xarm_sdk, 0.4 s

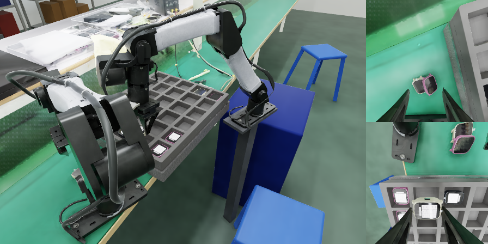R 98 137 121, -7 15 -99, 97 24 -3, 51. L 174 302 89, 34 -2 -94, -5 -100 0, 60. Camera -402 403 581, 59 -51 -62, -65 -76 0
right.set_servo_cartesian([98.5, 137.3, 120.6, -178.2, -9.1, 103.9])
right.set_gripper_position(471)
left.set_servo_cartesian([174.3, 301.5, 89.4, -179.9, -19.9, -3.0])
left.set_gripper_position(552)

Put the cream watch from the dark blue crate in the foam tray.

right.set_servo_cartesian([97.2, 137.4, 110.9, -179.7, -7.5, 104.7])
right.set_gripper_position(376)
left.set_servo_cartesian([174.2, 301.5, 89.5, -179.9, -19.9, -3.0])
left.set_gripper_position(542)
